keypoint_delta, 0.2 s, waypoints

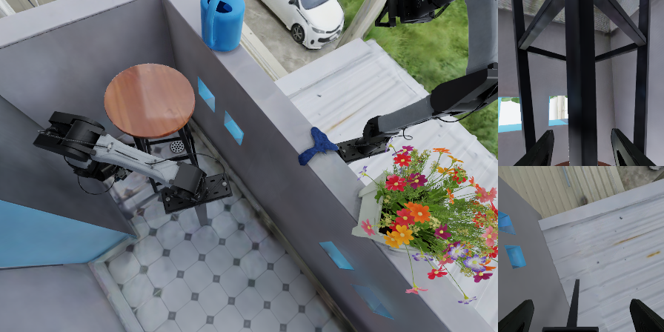R 493 475 651, -13 89 44, 95 0 30, 92. L -311 969 401, 43 52 73, -86 -1 52, 57. Camera 777, 13 93 34, 99 -14 0

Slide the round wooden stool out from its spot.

R500500500 L507505509499498499494495508
